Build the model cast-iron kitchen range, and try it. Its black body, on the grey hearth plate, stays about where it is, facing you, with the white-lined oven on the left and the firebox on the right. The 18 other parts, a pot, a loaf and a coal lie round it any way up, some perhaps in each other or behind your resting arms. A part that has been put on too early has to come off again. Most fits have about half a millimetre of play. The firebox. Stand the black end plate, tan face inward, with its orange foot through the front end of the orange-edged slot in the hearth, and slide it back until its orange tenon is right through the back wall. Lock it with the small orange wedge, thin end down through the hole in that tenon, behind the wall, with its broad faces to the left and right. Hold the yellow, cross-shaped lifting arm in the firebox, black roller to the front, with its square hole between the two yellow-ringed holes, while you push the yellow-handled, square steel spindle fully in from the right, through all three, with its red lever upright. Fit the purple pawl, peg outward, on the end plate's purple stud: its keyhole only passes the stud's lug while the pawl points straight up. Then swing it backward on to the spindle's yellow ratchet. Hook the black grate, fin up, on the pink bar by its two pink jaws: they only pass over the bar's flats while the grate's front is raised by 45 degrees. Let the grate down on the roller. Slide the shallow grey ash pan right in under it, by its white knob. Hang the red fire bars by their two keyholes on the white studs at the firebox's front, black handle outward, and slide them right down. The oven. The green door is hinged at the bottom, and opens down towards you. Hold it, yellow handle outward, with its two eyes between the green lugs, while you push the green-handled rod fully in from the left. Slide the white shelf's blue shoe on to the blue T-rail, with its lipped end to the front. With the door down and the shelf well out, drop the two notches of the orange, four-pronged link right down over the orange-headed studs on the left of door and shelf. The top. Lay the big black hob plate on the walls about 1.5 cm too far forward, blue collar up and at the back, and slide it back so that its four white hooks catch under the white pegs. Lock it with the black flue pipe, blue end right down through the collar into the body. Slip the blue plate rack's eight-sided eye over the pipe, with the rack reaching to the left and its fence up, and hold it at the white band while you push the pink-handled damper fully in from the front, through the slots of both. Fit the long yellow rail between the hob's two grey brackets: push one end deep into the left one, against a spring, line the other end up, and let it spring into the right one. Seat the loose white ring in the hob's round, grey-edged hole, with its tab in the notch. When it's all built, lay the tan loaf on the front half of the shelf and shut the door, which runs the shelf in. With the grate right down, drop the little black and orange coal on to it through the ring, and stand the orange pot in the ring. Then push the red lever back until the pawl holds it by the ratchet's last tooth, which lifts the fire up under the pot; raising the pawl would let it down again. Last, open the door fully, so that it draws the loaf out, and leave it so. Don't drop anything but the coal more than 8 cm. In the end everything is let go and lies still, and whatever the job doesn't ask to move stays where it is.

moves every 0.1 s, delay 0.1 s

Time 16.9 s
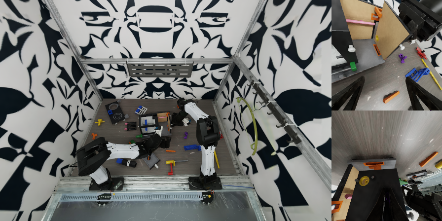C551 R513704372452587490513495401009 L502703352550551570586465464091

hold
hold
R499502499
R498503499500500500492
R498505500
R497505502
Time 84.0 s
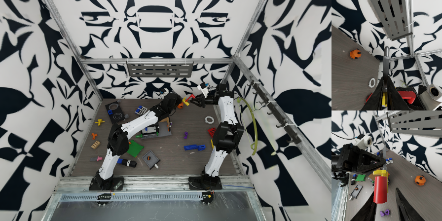C551 R545655396411532533543531585035 L525653404545524586548412500010

R486495501504501497500
R488494500504501497500
R489496499503501497500
R489497499503501497500
R489498499503501497500
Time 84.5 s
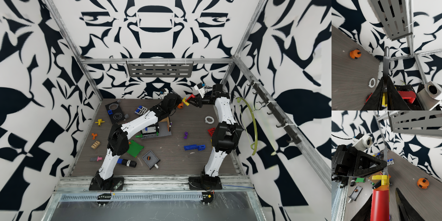C551 R540656397411532532542531585035 L525653404545524586548412500010

R490497499503501497500
R493495498503502497500
R496493498503502497500
R497493498503502496500
R497492498503502496500
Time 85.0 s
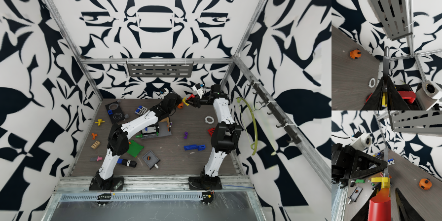C551 R538658397411532532541532585035 L525653404545524586548412500010

R497492498503502497500
R497492498503501497500
R498495498502501498500
hold
R500503501
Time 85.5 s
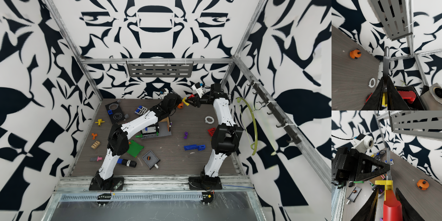C551 R537655396412533534544528586035 L525653404545524586548412500010

R500503501
R500502500
hold
hold
R500501500500499501465
R500501500500499501465
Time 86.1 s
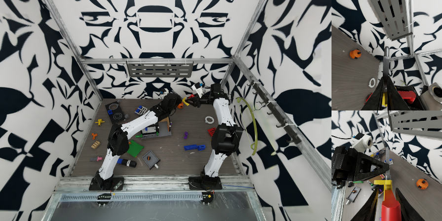C551 R538655397413534535544528585025 L525653404545524586548412500010

R500501500500499501485
R499500499500499501487
R499501499500499501487
R499501499500499501487
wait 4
L500499500501500500514
L500499500501500500512
L500499500501500500510
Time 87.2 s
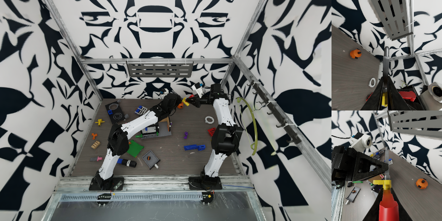C551 R538656397413534534544528585014 L525653404545524586547412499016

R500497500 L499503499
R500497500 L499503499
R500497500 L499503500
R500497500 L499503500
R500497500 L499503499
R500497500 L499503499
R500498501 L499503499
R500498501 L499503499
R500498502 L499502499
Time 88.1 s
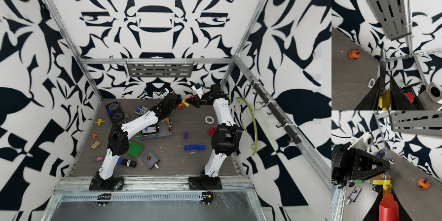C551 R537656396412534533543529585014 L525653404545522586547412498022

R501498502 L499502499
R500498502
R500498502
R500499502
hold
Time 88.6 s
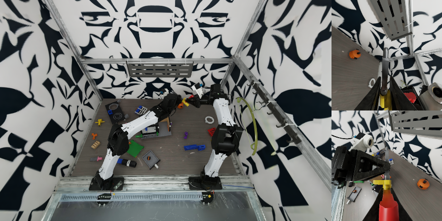C551 R537656396412533534543529585014 L525654404545523586547412498022

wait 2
L495494491500499499515
L491489483501498498515
L483490466501502504508
L479486454501506508500
R518503494493510492490 L458493461501507515500
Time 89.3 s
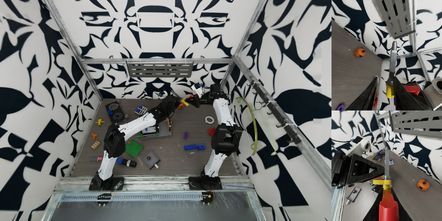C551 R537655396412533533543528586014 L521656398545528585552414500036

R533505487485520484490 L441500476500506519500
R549499468485529478490 L428514490499505523500
R559489450488535474490 L421525501497504525500
R561491433491537474490 L422533502496505526500
R559503427491537475490 L427535498495507525500
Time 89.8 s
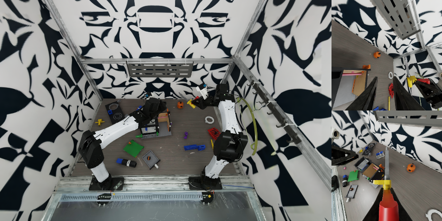C551 R550653388431553550568524569014 L495657389541539583570429499036

R555526430488537478490 L430534494494509523500
R555541436487537480490 L430533492494509522500
R551551440487535483490 L431532491495510521500
R548551443490533484490 L432533490495510520500
R539550451493527487490 L433533489495511518500
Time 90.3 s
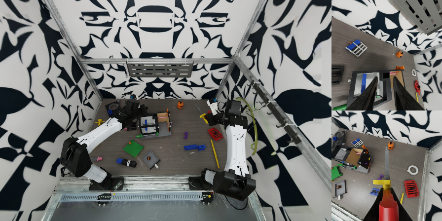C551 R567660360470570565594508534014 L463670388531555577587451500036

R532549460496523489490 L434533490496511517500
R522546471496516493490 L434531490497511516500
R515545478495511496490 L435530491499511515500
R511529489497507497490 L433527494501510514500
R510516496499505497490 L432525497503509514500
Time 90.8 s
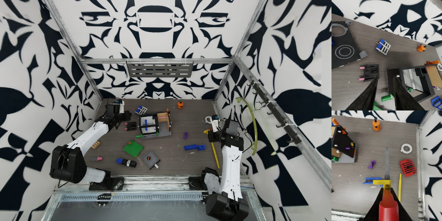C551 R573678344489577562599503514014 L432684384522566572595470497036

R509505500500504497490 L430521503507507513500
R509503501501504497490 L429518507509506513500
R508504500500504497490 L426518510511504514500
R508504500500504497490 L424520512511503515500
R507504499500503498490 L423525510510501514500
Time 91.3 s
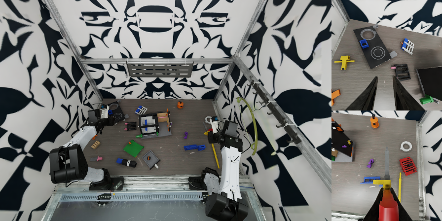C551 R574679344491578562599502512014 L399694383510566574599487498036

R505504498 L421526508509499514500
R502502499 L427528505508497512500
L432531503506496510500
L452535500502496504500
L467538499499497500500
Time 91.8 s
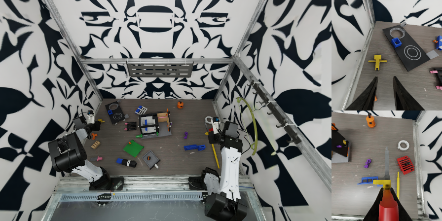C551 R576680344494578562600500509014 L368707381494563577600501507036

L485525501
L494514503
L498504504
L498503504
L499504503
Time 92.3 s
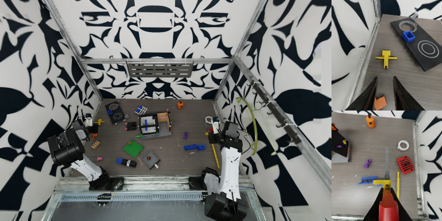C551 R576680344494578562600500509014 L363714381492565576600502510036

L499505503
L499505502
L499504501
hold
hold
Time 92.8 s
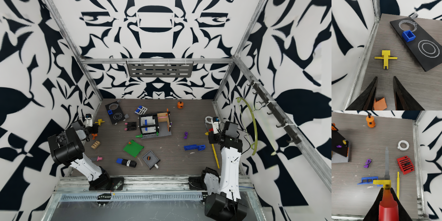C551 R576680344494578562600500509014 L362715381493564576600500509036

hold
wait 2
L497504510501498501500
L495509519501497501500
L495507519501497501500
L496506520501497502500
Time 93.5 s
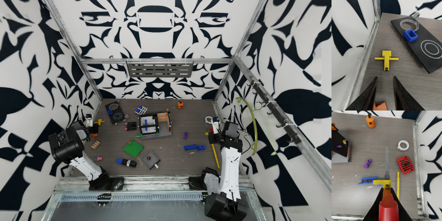C551 R576680344494578562600500509014 L362718383493564576600500509036

L499504518501498502500
L499506518
L499505513
L499504512
L498502512
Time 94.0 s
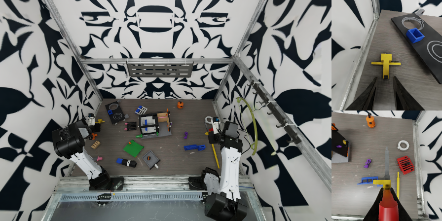C551 R576680344494578562600500509014 L361722388493565576600500509036

L498502513500499501500
L499503511
L500503510
L501505510
L501504509
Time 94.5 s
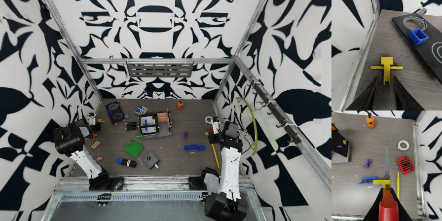C551 R576680344494578562600500509014 L361724391493564576600500509036

L500501508
L500498506
L500497505
L500497505
L500498505
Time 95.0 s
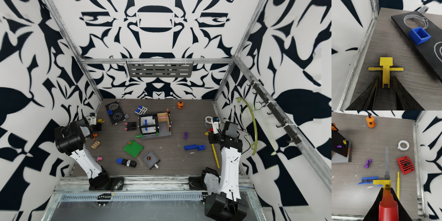C551 R576680344494578562600500509014 L361725392494565576600500509036

L500498504
L500499502
hold
hold
hold
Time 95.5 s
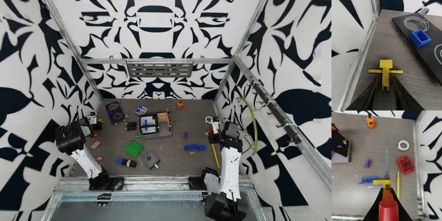C551 R576680344494578562600500509014 L361725393492564576599501510036

L500500500500501500464
L500500500500501500464
L501501500500501500485
L501500500500501500487
L501501500500501500487
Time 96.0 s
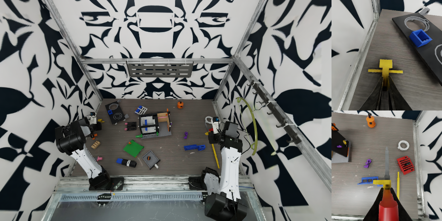C551 R576680344494578562600501509014 L361725393492564576599501510013

L501500500500501500487
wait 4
L507497493496499493490
L514494486491498486490
L522487479490493475490
L529480473489489467490
L534475468489484461490
L536471469489481458490
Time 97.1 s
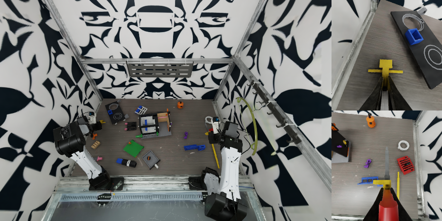C551 R576680344494578562600501509014 L366723389502571570597482516013

L536473467488479456490
L537476465486477455490
L536480464484476456490
L535482463482475458490
L535483464480475459490
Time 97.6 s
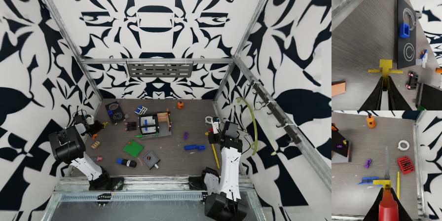C551 R576680344494578562600501510014 L379715379522575562572444542013

L534484464479475460490
L535485464477475462490
L535484465476475463490
L534484465475475465490
L534486466473475466490
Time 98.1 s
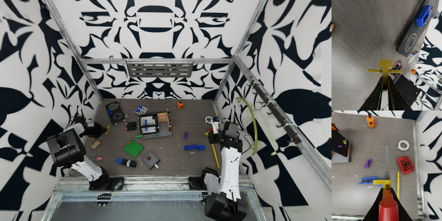C551 R576680344494578562600501510014 L390712369539576552529436571013

L533488467473476468490
L533489468472478470490
L530490470473480474490
L529491471474482476490
L527492474476484479490
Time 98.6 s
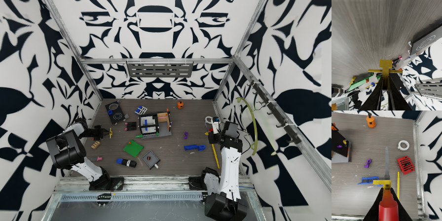C551 R576680344494578562600501510014 L398711361551574543490455589013

L526493475477486481490
L524495477479488484490
L523497478479489485490
L520500480481490487490
L518503481482491488490
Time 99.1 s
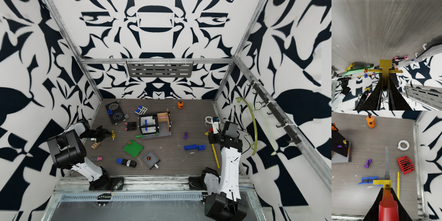C551 R576680344494578562600501510014 L403710357557574536471476593014

L518508480484494489490
L519513478484496490490
L517512478486497491490
L514507481489498493490
L511502485491498494490
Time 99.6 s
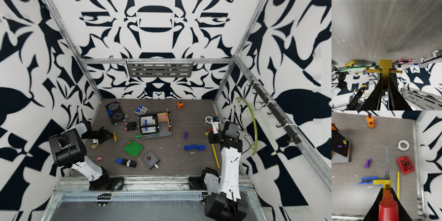C551 R576680344494578562600501510014 L406713355560573532466488593014

L510501486492498495490
L510501486492499495490
L510501486492499495490
L509501486493499495490
L507500489494499496490
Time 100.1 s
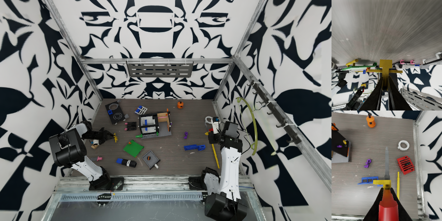C551 R576680344494578562600501510014 L407713354561573530465491593014

L505499493497499497490
L502498497
hold
hold
L499499501
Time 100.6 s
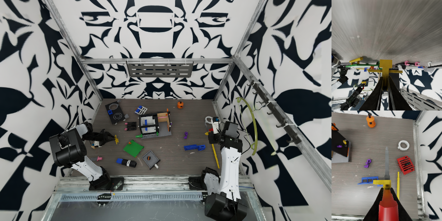C551 R576680344494578562600501510014 L409713351564572527464497593014

L498499501
L498499501
L499499502
L499499501
L499499501
L499499501
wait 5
L499503501500501501490
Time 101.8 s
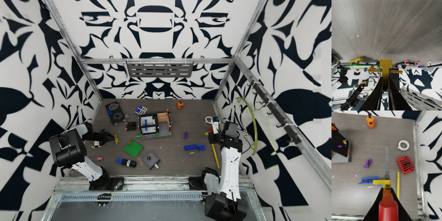C551 R576680344494578562600501510014 L409713351564572527464496593014

L499506501499501502490
L499509501
L499512500498501503490
L500513499497501503490
L500511499497501502490
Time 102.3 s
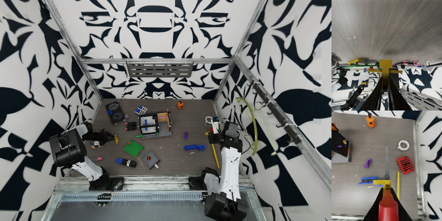C551 R576680344494578562600501510014 L409714352563572529464494593014

L499510498496500502490
L498509498496500502490
L499509497496500501490
L499509497496500501490
L499508497496500501490
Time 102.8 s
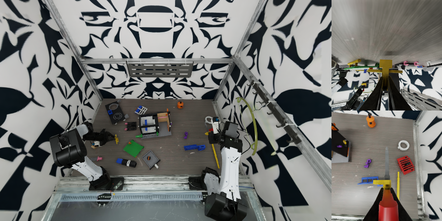C551 R576680344494578562600501510014 L409715352562573528465494593014

L499506498497500501490
L500503499
hold
hold
hold
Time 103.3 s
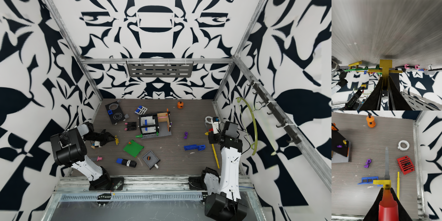C551 R576680344494578562600501510014 L409716352562574526465496594014

L500503500
L500505500
L500507500
L500507500
L499505501
L499502501
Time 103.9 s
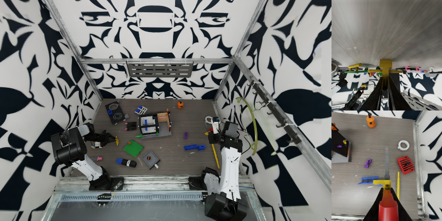C551 R576680344494578562600501510014 L409718351562574526465497594014

L499502501
L499502501
L499502501
L500500500
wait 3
L499500500500500500490
L497500500
L497500500
L498500500
hold
hold
L499500500499500501514
L499500500499500501514
L499500500500500501512
hold
L500498501
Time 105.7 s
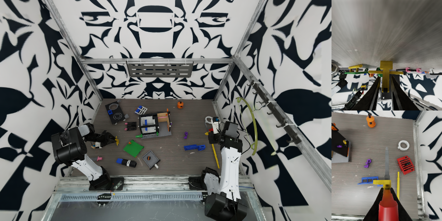C551 R576680343494578562600501510014 L409719351562575525465497594026

L500498501
L500498501
L500498501
L500498501
L500498501
L500498501
L500498501
L500498500
L500498500
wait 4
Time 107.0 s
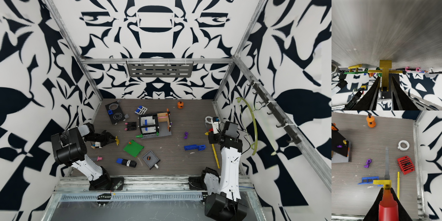C551 R576680343494578562600501510014 L409719351561575526465496594026

L498490489497502498500
L495480478494504496500
L484477476488499500500
L475478479484494504500
L478480483479493516500
L482479485476494526500
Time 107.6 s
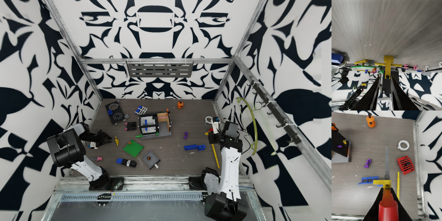C551 R576680343494578562600501510014 L403713347559578522463502593026

L491473500484496533500
L498468514493498536500
L508480511497501528500
L516492503498503519500
L509503498496500511500
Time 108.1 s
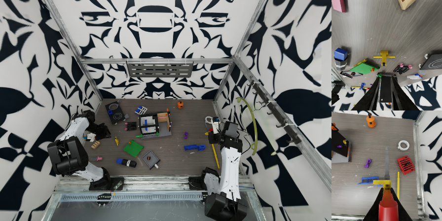C551 R576680343494578562600501510014 L405701350529594515466496594026

L501505498497498506500
L495505499498497504500
L494504499498498503500
L495504499498498503500
L495503500498498503500
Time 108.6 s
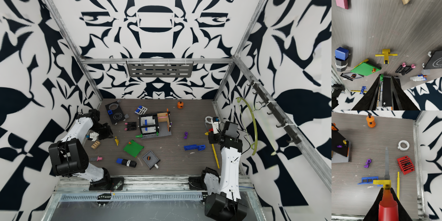C551 R576680343494578562600501510014 L408702350525596513468495594026

L496503500
L498503500
L499502501
L500502501
hold
